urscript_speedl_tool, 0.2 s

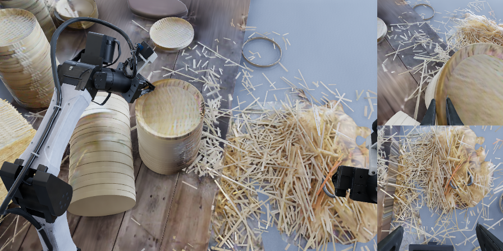R 375 650 242, 6 88 48, 99 1 -14, 92. L -110 678 531, 63 68 39, 61 -11 -79, 12. Camera 954, 0 86 51, 100 0 0

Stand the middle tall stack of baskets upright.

speedl(in_tool([0.000, 0.000, 0.000, 0.00, 0.00, 0.00]), a=5) # right
rq_move(0) # right
speedl(in_tool([0.002, -0.001, 0.000, -0.01, 0.01, 0.02]), a=5) # left
rq_move(255) # left
